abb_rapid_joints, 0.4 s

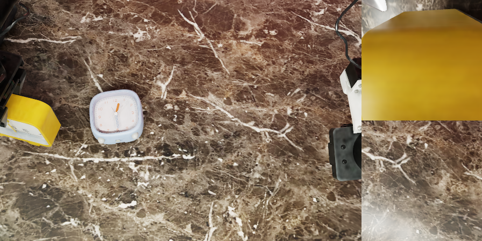R joints 15 89 76 -59 -3 -4, 330 -201 161, 30 13 -95, 35 -94 -2, 11. L joints 1 99 79 -80 0 -89, 269 309 116, -19 -1 -98, 98 0 -19, 40. Camera 124 -13 754, 30 8 -95, 25 -97 0
T_ROB_R: MoveAbsJ [15.1,89.0,76.4,-58.8,-2.6,-4.1], vmax, fine, tool0;
T_ROB_R: g_MoveTo 11.3;
T_ROB_L: MoveAbsJ [1.3,99.4,79.0,-80.3,-0.2,-89.4], vmax, fine, tool0;
T_ROB_L: g_MoveTo 39.7;

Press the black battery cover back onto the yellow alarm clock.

T_ROB_R: g_MoveTo 10.0;
T_ROB_L: MoveAbsJ [1.2,100.0,75.0,-75.0,-0.2,-89.3], vmax, fine, tool0;
T_ROB_L: g_MoveTo 24.4;
